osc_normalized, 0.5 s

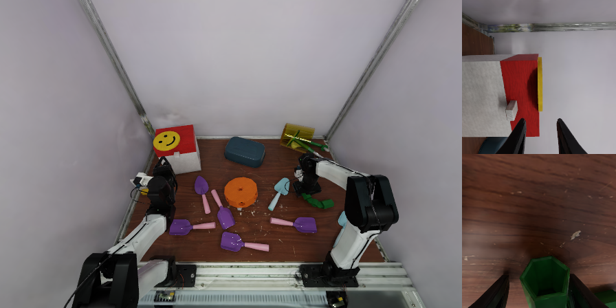R 335 -305 18, -3 -13 -99, 15 -98 12, 58. L 381 352 236, 96 29 0, 0 -1 100, 36. Camera -49 63 800, 64 1 -77, 0 -100 -1

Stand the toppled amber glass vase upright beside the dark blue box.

[0.106, -0.014, 0.294, 0.195, -0.147, -0.356, 0.31, 0.000, 0.000, 0.000, 0.000, 0.000, 0.000, 0.22]
